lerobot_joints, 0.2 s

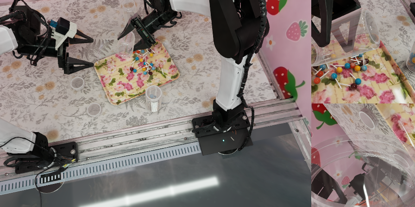R joints 22 109 78 -44 -61 53, 304 -25 149, -21 86 -46, -50 -50 -71, 54. L joints -10 95 61 -42 68 74, 275 97 172, -8 -93 -35, -100 8 1, 94. Camera -146 -33 710, 35 -8 -93, -20 -98 1
{"right_j1.pos": 21.9, "right_j2.pos": 108.8, "right_j3.pos": 77.8, "right_j4.pos": -44.4, "right_j5.pos": -61.4, "right_j6.pos": 53.4, "right_grip.pos": 57, "left_j1.pos": -10.4, "left_j2.pos": 94.5, "left_j3.pos": 60.7, "left_j4.pos": -42.1, "left_j5.pos": 68.4, "left_j6.pos": 73.6, "left_grip.pos": 99}

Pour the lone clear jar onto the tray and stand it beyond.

{"right_j1.pos": 25.9, "right_j2.pos": 111.1, "right_j3.pos": 81.6, "right_j4.pos": -26.6, "right_j5.pos": -47.5, "right_j6.pos": 39.4, "right_grip.pos": 42, "left_j1.pos": -10.4, "left_j2.pos": 94.5, "left_j3.pos": 60.7, "left_j4.pos": -42.1, "left_j5.pos": 68.4, "left_j6.pos": 73.6, "left_grip.pos": 100}
